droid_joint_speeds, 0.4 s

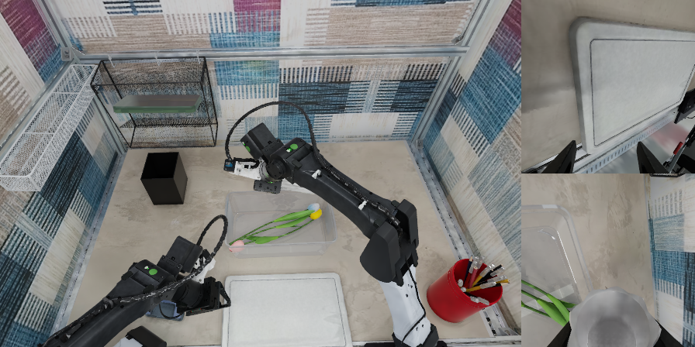R joints 43 122 124 -60 16 -43, 419 22 207, 54 15 -83, 84 -19 51, 54. L joints -30 53 30 -49 27 -34, 116 147 78, -2 -53 -85, 1 -85 53, 53. Camera -117 30 872, 63 0 -77, -2 -100 -2

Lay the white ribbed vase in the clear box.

[0.11, 0.40, 0.62, -0.41, -0.20, -0.27, 0.52, 0.00, 0.00, 0.00, 0.00, 0.00, 0.00, 0.42]
